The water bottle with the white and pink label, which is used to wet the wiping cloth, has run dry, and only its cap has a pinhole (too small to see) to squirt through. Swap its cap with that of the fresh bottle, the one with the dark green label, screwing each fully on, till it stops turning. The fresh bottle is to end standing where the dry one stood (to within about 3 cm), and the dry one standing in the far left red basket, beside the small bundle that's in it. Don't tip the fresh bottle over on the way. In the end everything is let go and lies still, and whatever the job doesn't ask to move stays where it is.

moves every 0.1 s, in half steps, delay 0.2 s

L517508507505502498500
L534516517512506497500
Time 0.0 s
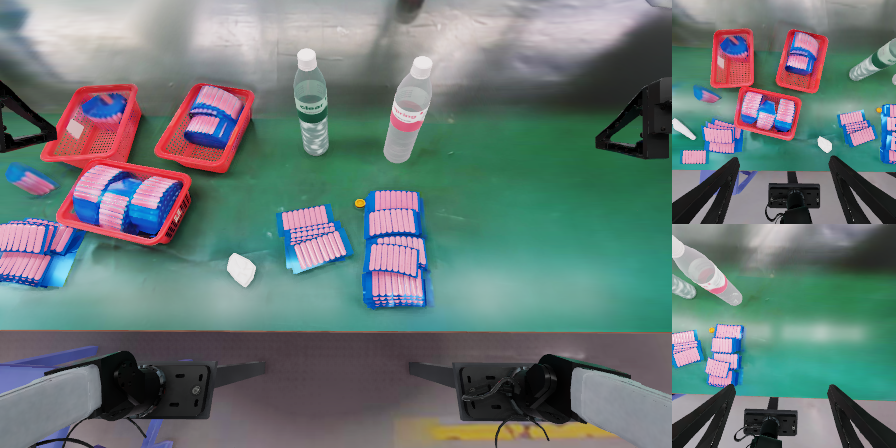C566 R585562307499590544600500502094 L408558307499588547600500501095

L550520526519508495500
L559512536528508495500
L560504543535506495500
L558502548535506493500
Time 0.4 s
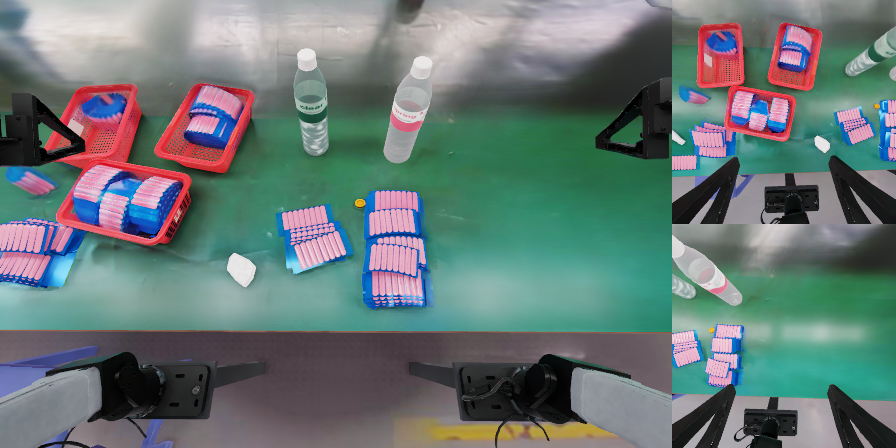C566 R585562307499590544600500502094 L415564308504587549600498496095

L554500551537504494500
L554498553537504494500
L554498551537504494500
L554494551538504492500
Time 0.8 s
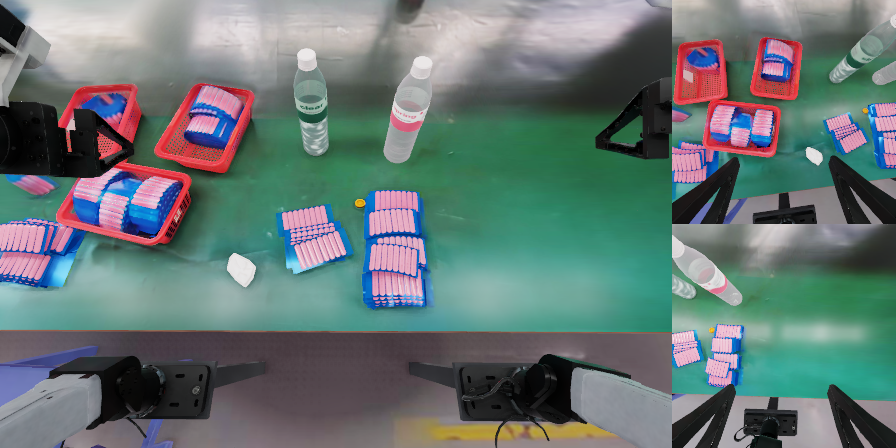C566 R585562307499590544600500502094 L424569312509582556599496490095

L554492551536502491500
L554490551536502491500
L552488550537502490500
L551488550537502490500
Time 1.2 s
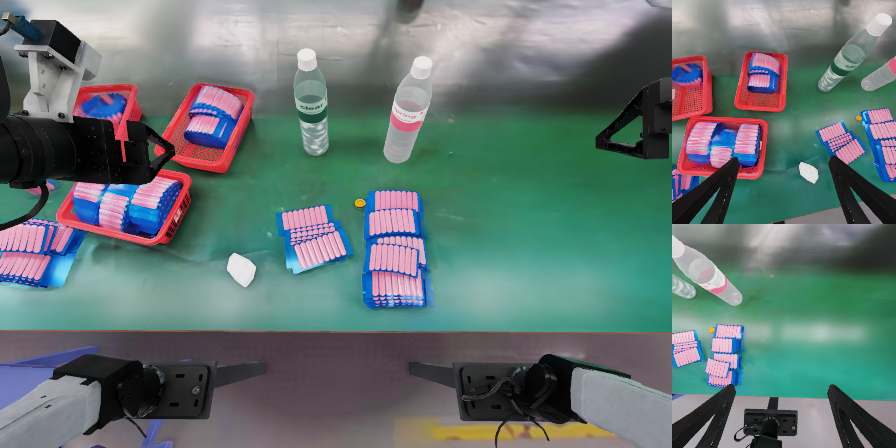C566 R585562307499590544600500502094 L433574316514576564599495484095

L551486548537504490500
L553482549539504490500
L552482546537504490500
L552482546537504490500
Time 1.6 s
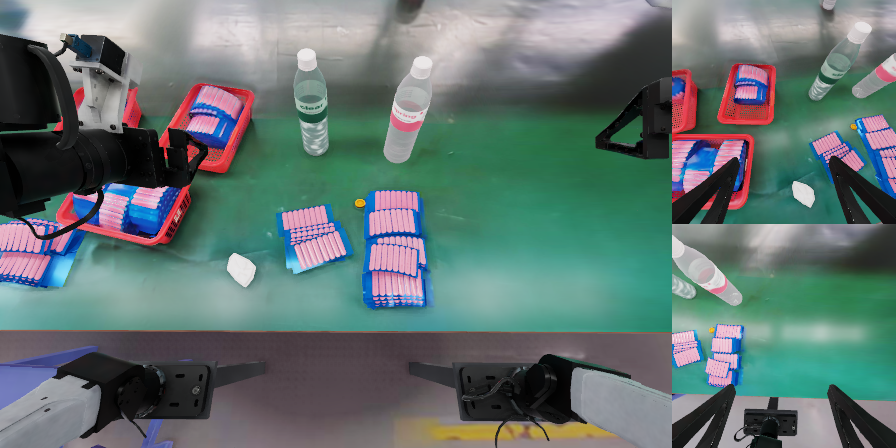C566 R585562307499590544600500502094 L441578321519568570598495479095

L552480546535504489500
L552484546533504488500
L551488543533504490500
L549488543531504489500
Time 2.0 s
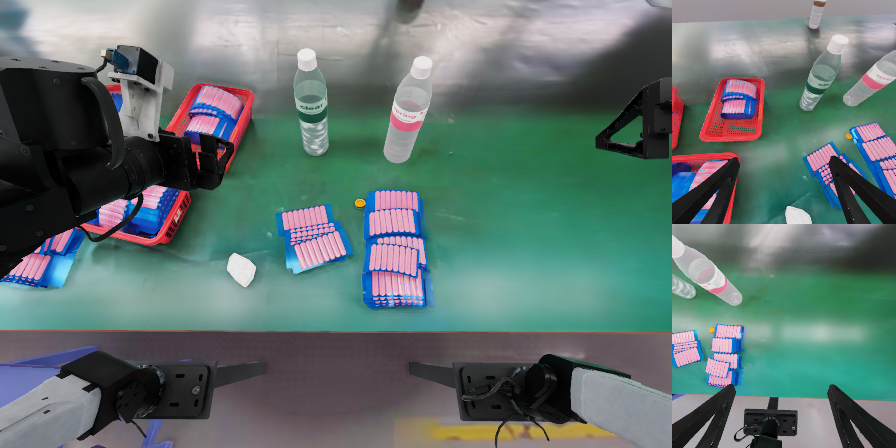C566 R585562307499590544600500502094 L449581325524559577596495474095

L550486541531504489500
L550484541531504489500
L546484539531504489500
L545484537531504489500
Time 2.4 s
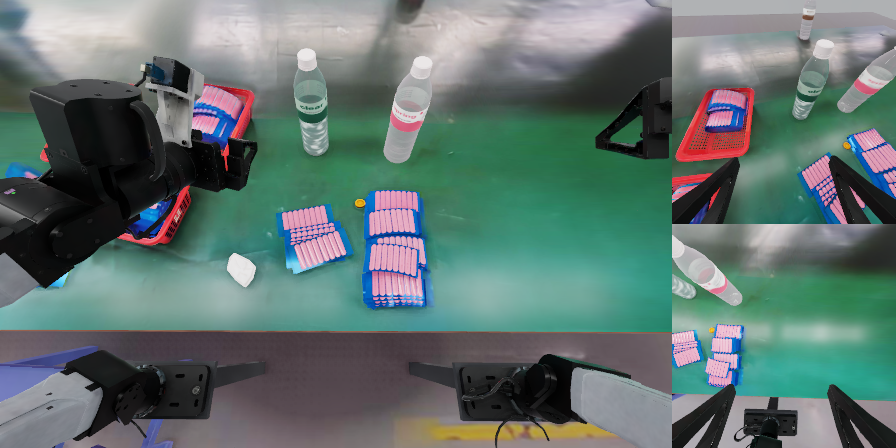C566 R585562307499590544600500502094 L457585329528552580595496470095

L541484537531504489500
L542486535531504489500
L537486535531504489500
L538488533531506489500
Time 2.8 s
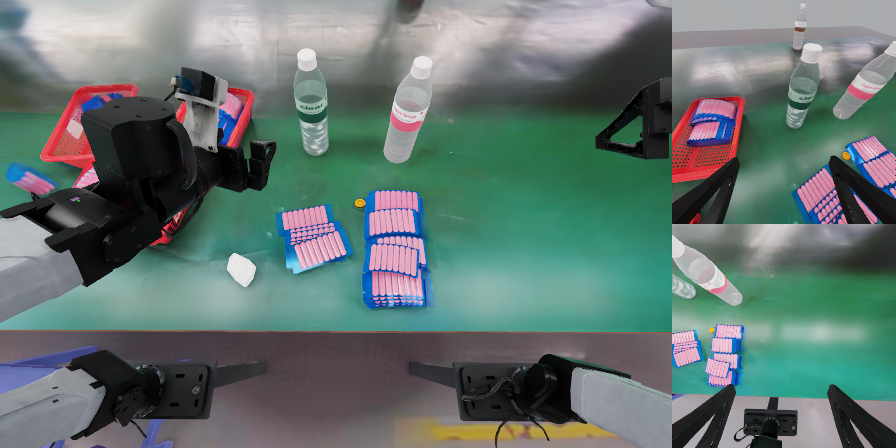C566 R585562307499590544600500502094 L463589333532544584594496466095

L534486532530506491500
L534486532530508491500
L533486529530508491500
L534488527530508491500
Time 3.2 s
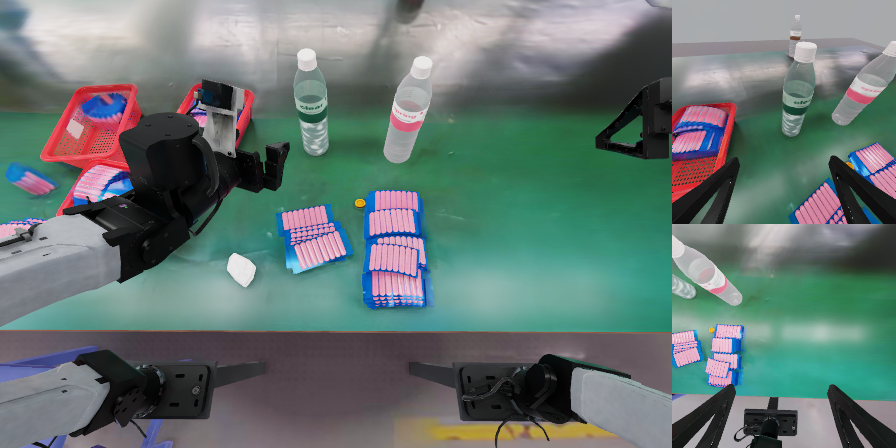C566 R585562307499590544600500502094 L467593337535537586593496464095

L532490527530510491500
L533490525530510491500
L531490524530512491500
L529488523530512491500
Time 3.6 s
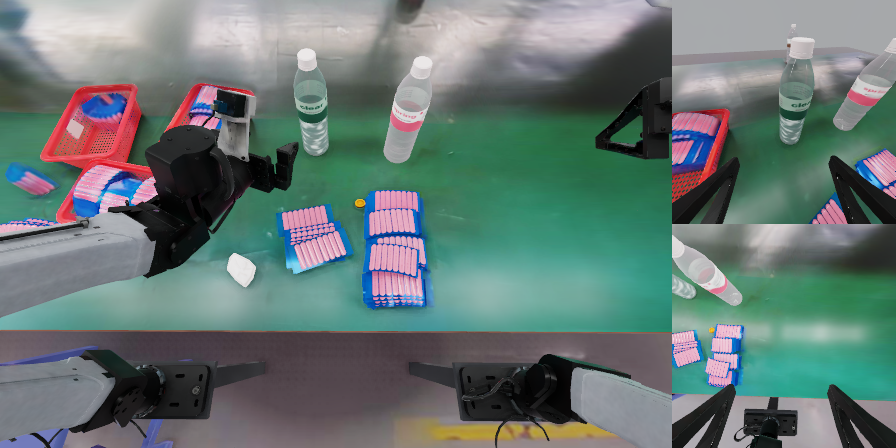C566 R585562307499590544600500502094 L470598341537530588592497462095

L527488522527512492500
L522486520527510492500
L519484517525510493500
L518482514523508492500
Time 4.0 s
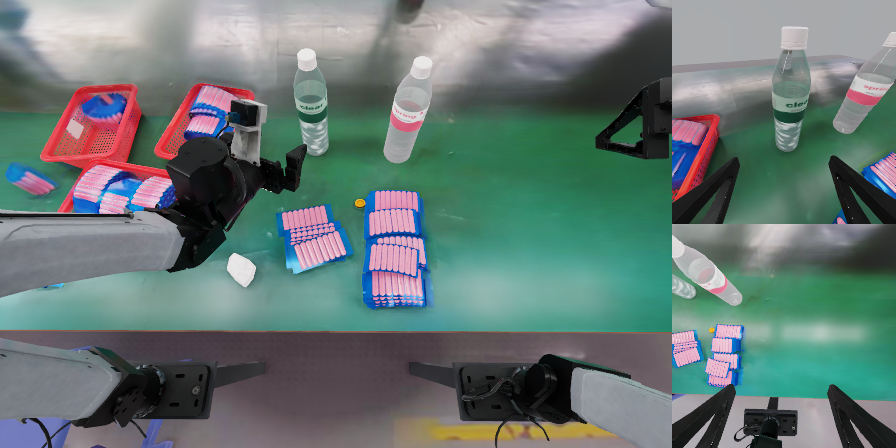C566 R585562307499590544600500502094 L473602343541525588591498459095

L514482513520508493500
L512484514520508493500
L511486515519506495500
L509486515518506494500
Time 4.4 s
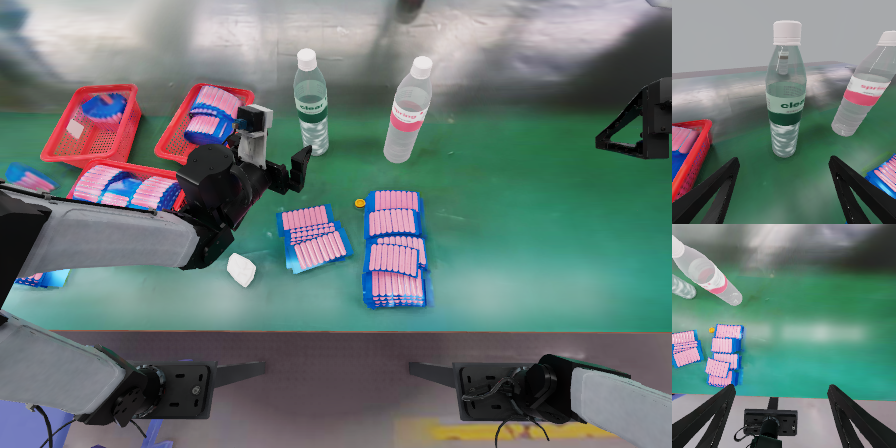C566 R585562307499590544600500502094 L475604345543519588590499456095

L508478512517506496500
L506470511515504495500
L507468509515504495500
L505472509512504497500
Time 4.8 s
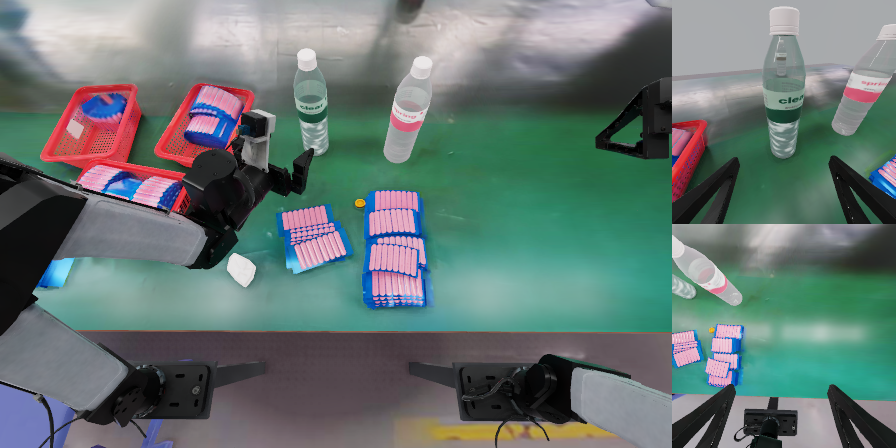C566 R585562307499590544600500502094 L476606345545517588589499455095

L505474509512504497500
L505480509510502498500
L504486506507502499500
L503492503
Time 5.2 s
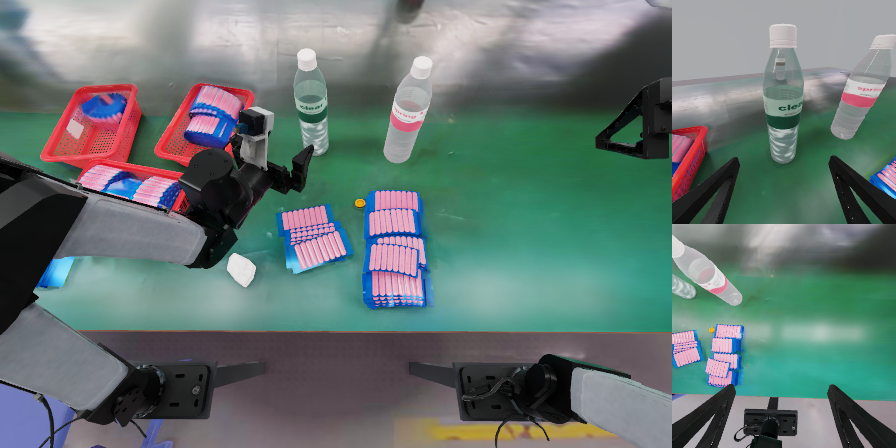C566 R585562307499590544600500502094 L476603346546512588589500454095

L502496501
hold
hold
hold
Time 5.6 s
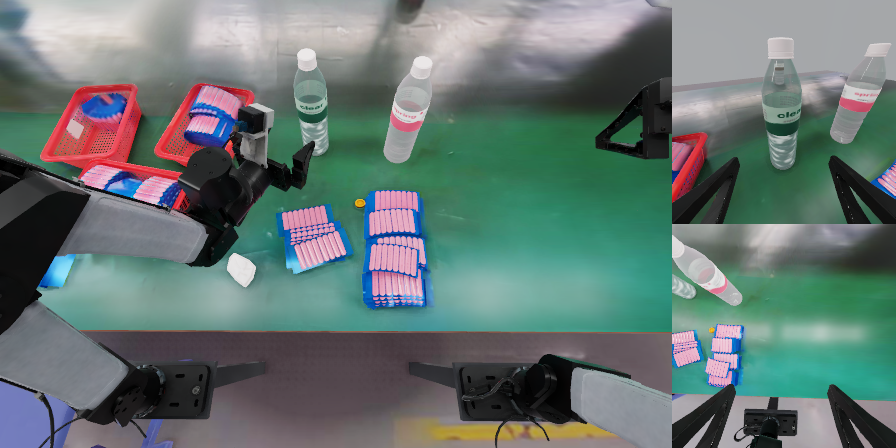C566 R585562307499590544600500502094 L477602347547510588588501453095

hold
L510510524
L522518546
L533524566
L532528563
L527528555
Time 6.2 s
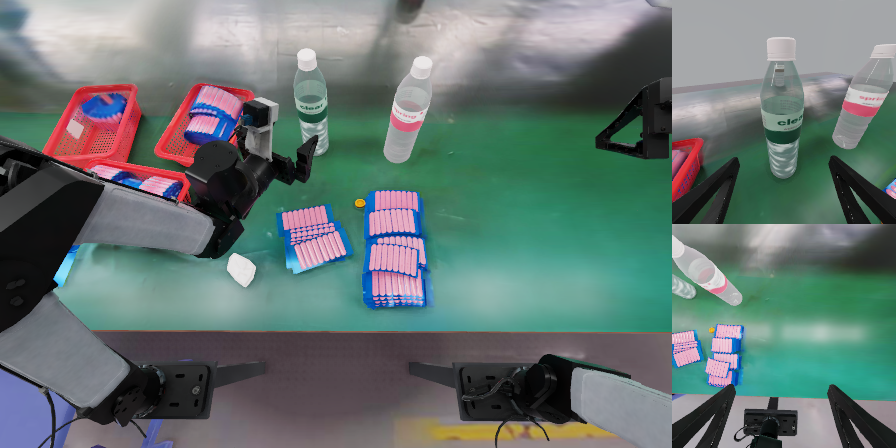C566 R585562307499590544600500502094 L479602352547509588588501453095

L523528544493498501500
L515528530492498503500
L512528523492498503500
L509526519492498503500
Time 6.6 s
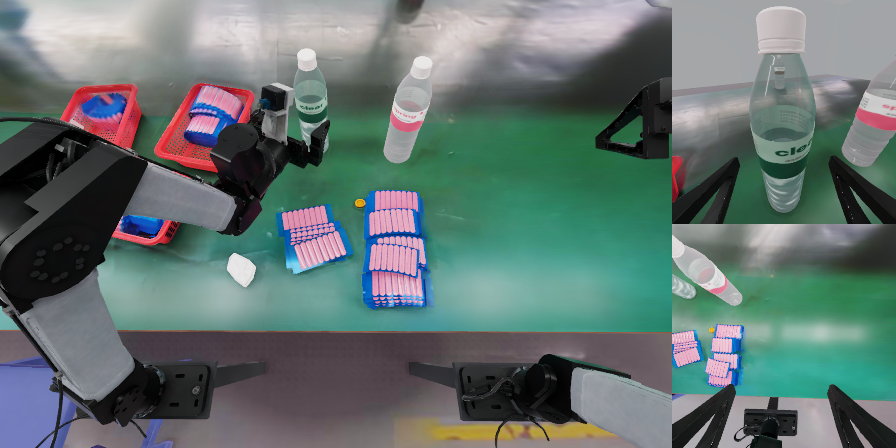C566 R585562307499590544600500502094 L484603362547507588588501453095

L509526519492498503500
L508526517492498503500
L507524514492498503500
L507526514492498503500
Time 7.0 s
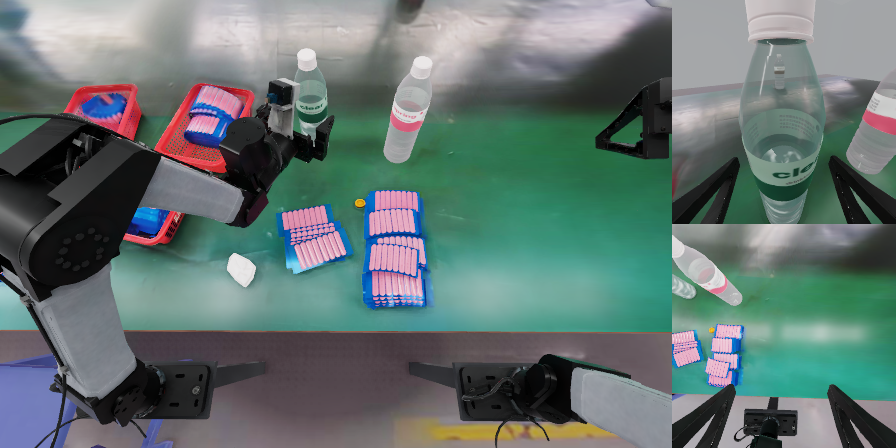C566 R585562307499590544600500502094 L486604365547507588588501453095

L507524514492498503500
L505524513492498503500
L503522508492498503500
L501522503492498503500
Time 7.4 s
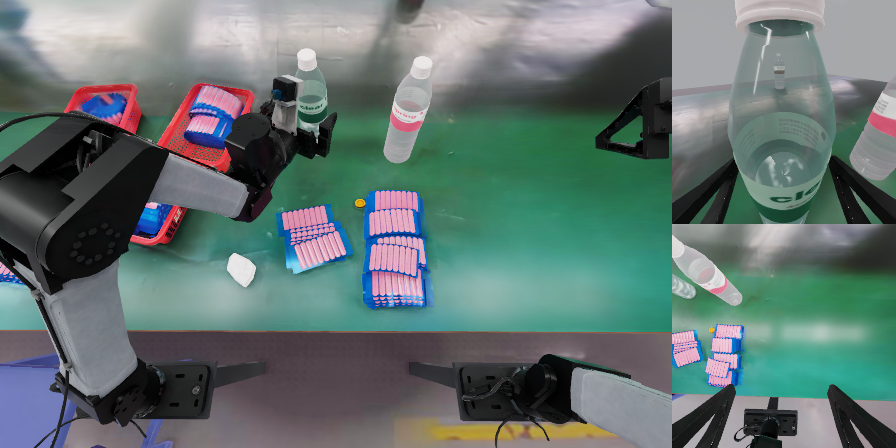C566 R585562307499590544600500502094 L487605367547507588588501453095

L500522500492498503500
L498522499492498503500
L498520499492498503500
L500520500492498503500
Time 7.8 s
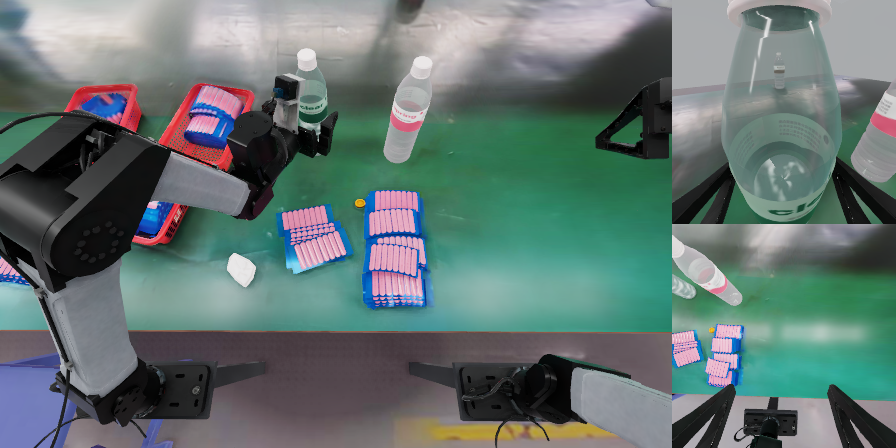C566 R585562307499590544600500502094 L488605368547508588588501453095

L498518499495498502500
L500512500
L501508498
hold
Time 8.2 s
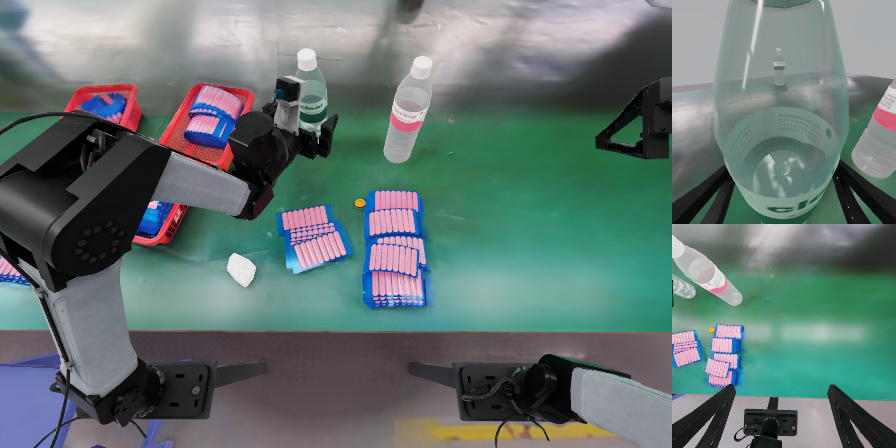C566 R585562307499590544600500502094 L488607368547510588588501453095

hold
hold
hold
L500498500500500500460
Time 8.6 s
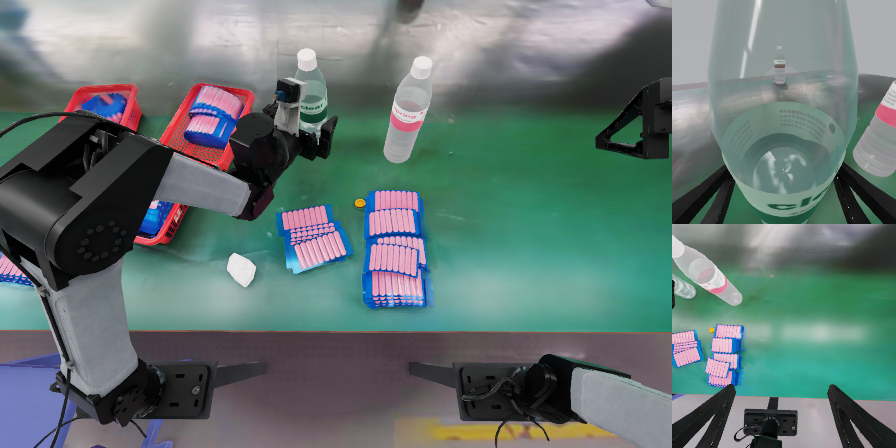C566 R585562307499590544600500502094 L487608368546511588589501453095

L500498500500500500460
L500498500500500500460
L500498500500500500460
L500498500500500500460
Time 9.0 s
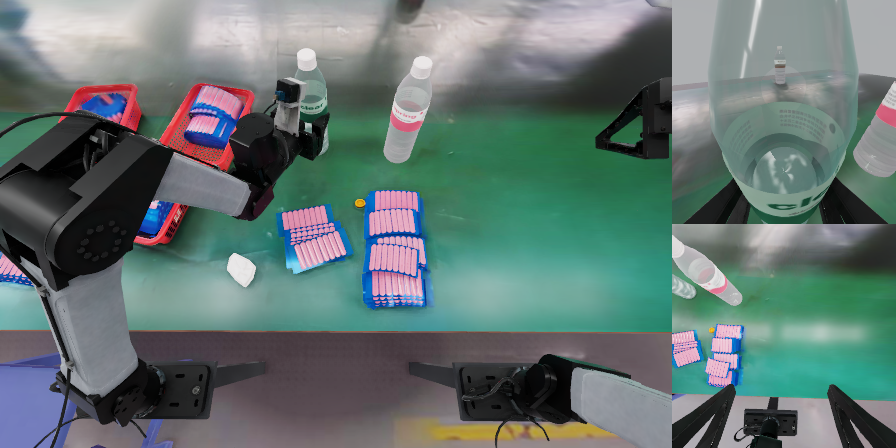C566 R585562307499590544600500502094 L487608368546511588589501454055

L500498500500500500460
L500498500500500500460
L500498500500500500460
L500478500
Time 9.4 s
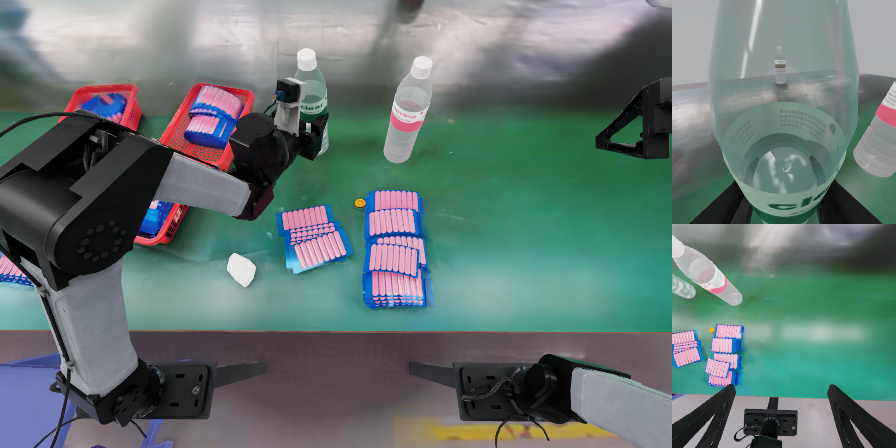C566 R585562307499590544600500502094 L487608368546511588589501454053

L500458500
L500430500
L500400500
L500382500506500496490
L503364503512500492490
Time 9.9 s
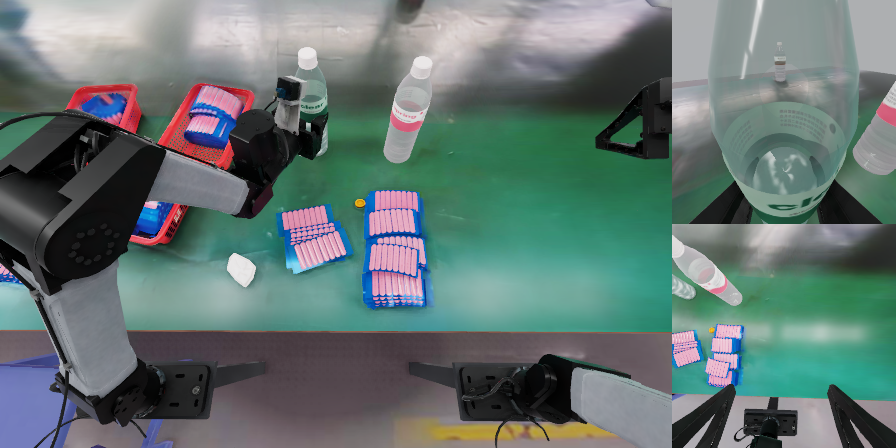C566 R585562307499590544600500502094 L487608367545518587589501454053

L506370507520502489490
L505380509523500488490
L505392509523502486490
L506400507523502488490
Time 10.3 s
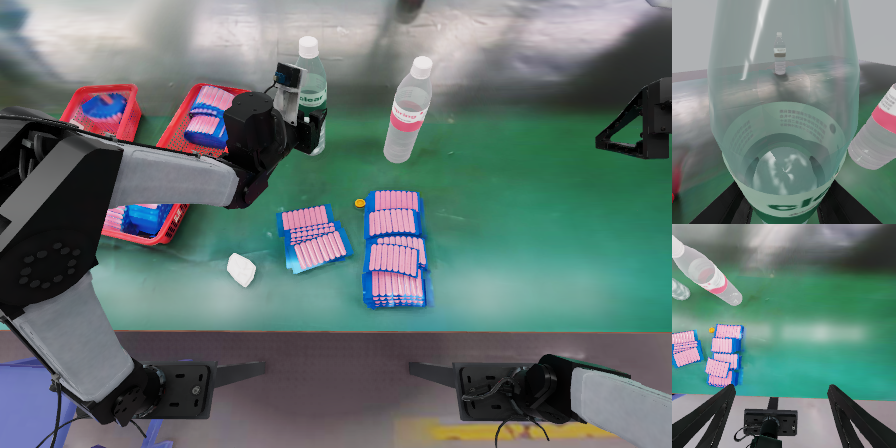C566 R585562307499590544600500502094 L487603367545523586589501454053

L505394509525502487490
L508390508528502486490
L507392509528500486490
L506412507523500486490
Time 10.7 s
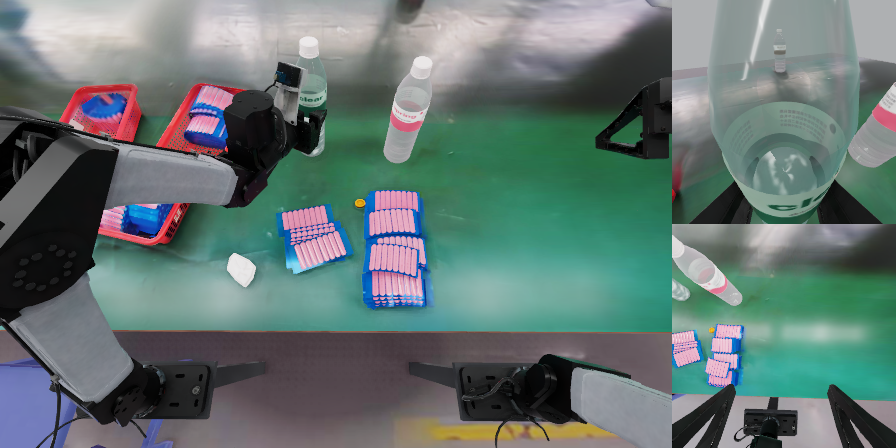C566 R585562307499590544600500502094 L487603367545524586589501454053

L504444506517500490490
L501480503509500495490
L500504500
L500512500
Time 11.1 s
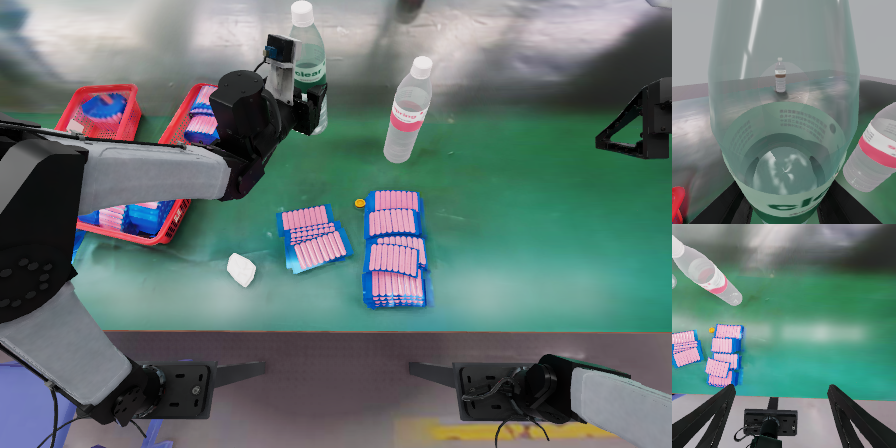C566 R585562307499590544600500502094 L487590368546511588589501454053

L500514500
L501514498
L501516498
L500514500
L500516500
L500516500
L500514500
L500514500
R500500500500500500460 L517516485502504505490
R500500500500500500460 L535518469505510509490
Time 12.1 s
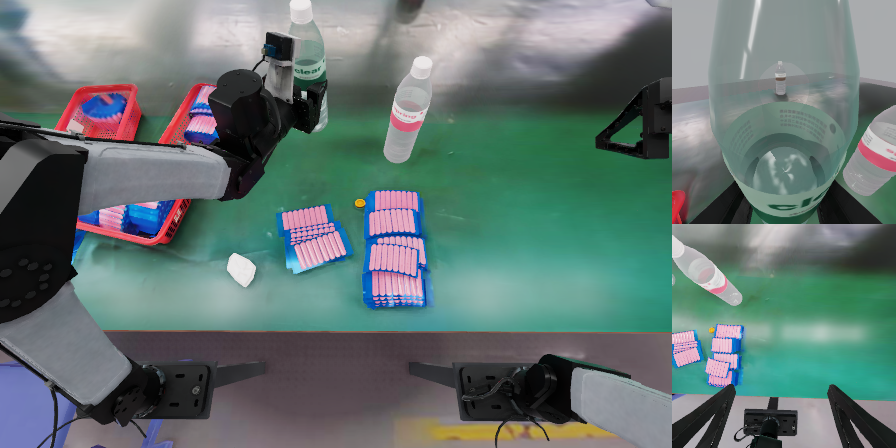C566 R585562307499590544600500502094 L487589368546510588589501454053

R500500500500500500477 L551520452512514514490
L568520437516518520490
L570518436519518521490
R486500503498504504500 L567512439522518520490
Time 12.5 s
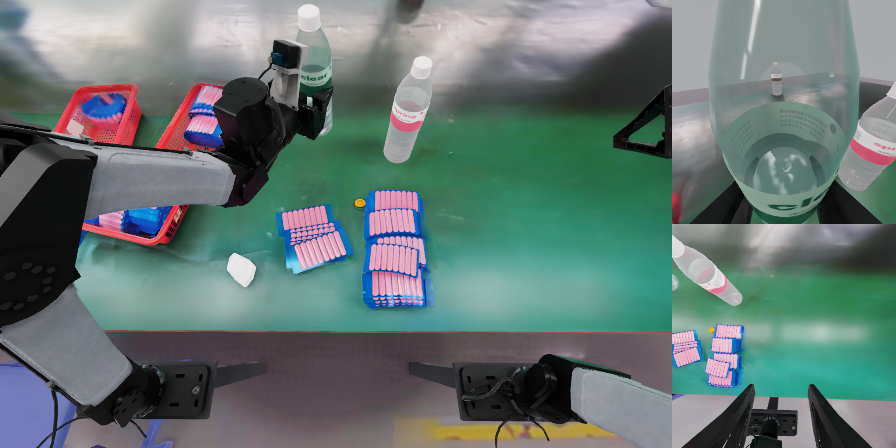C566 R585562307499590544600500502055 L493591363551508586586505449053

R471500507498508506500 L564512442524516521490
R463502510497512507500 L562512441524516521490
R443502517493518512500 L563514440523516523490
R430500521491526516500 L563514438523516523490
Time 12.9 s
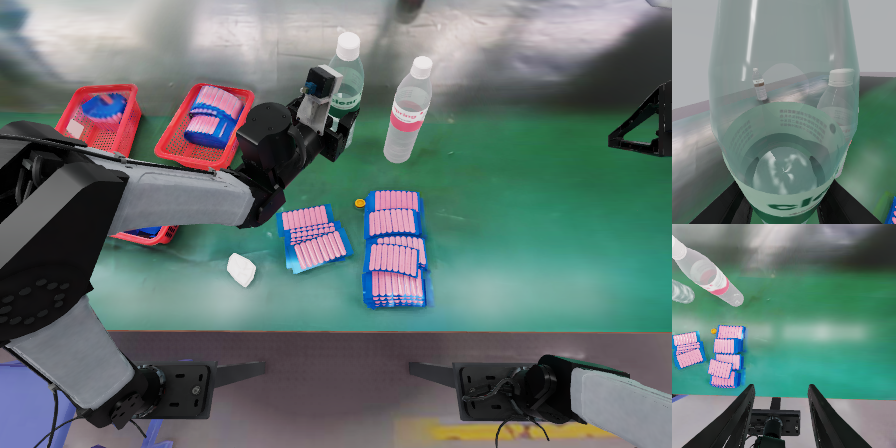C566 R582562308498590543600502501055 L505592353560505580579516441053

R428498522492530518500 L556514444524514521490
R428500517490534519500 L540518456521510518490
R428502515490538519500 L527524468515506515490
R426502516488538519500 L516528478512504514490
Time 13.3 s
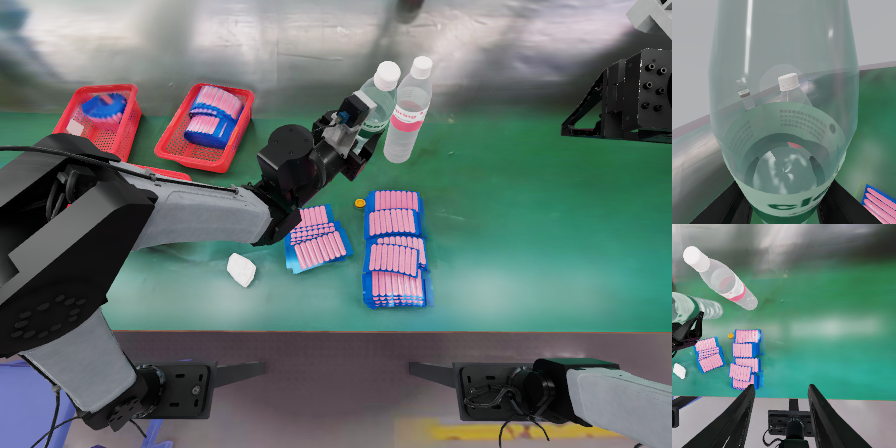C566 R570562311495591540599509494055 L515592345566502575572527436053

R423504517488538519500 L510528482508502512490
R425502518488540519500 L506530485507500509490
R426502516489538517500 L504530486506500507490
R426502516488538519500 L501534487504498506490
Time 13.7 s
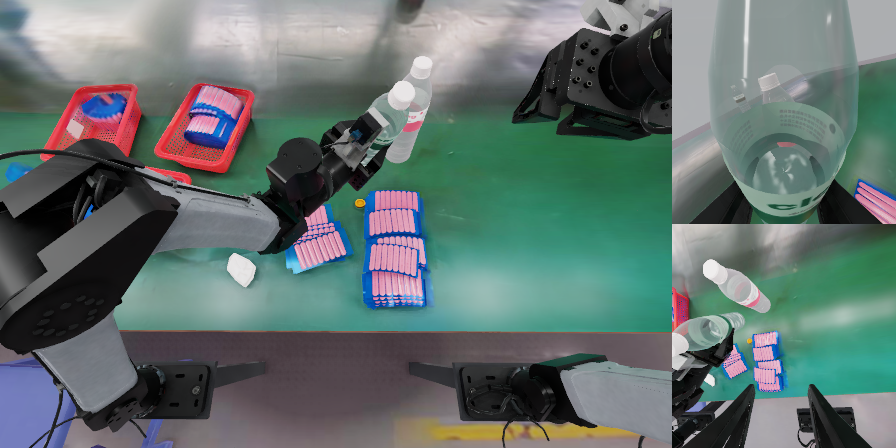C566 R555563316491593536596518478055 L518595341569501573568533435053

R424502516488538519500 L498534488502498505490
R428504517489536517500 L498532490502498505490
R428504515487534516500 L499522493
R438504513487532514500 L499516493
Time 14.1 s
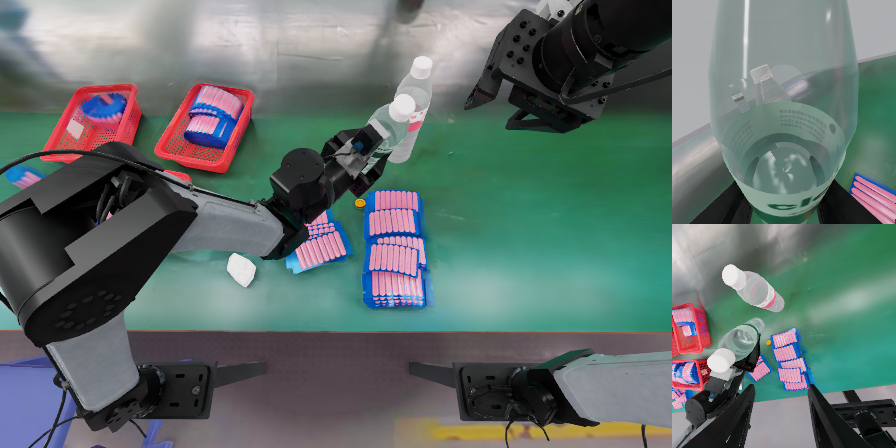C566 R543563319487593534590525465055 L518598340569501573568534435053

R449504509488528512500 L499512493
R457506504490524509500 L499512493
R468504499491518507500 L500514494502500505490
R472504499491514505500 L500514496501498507490
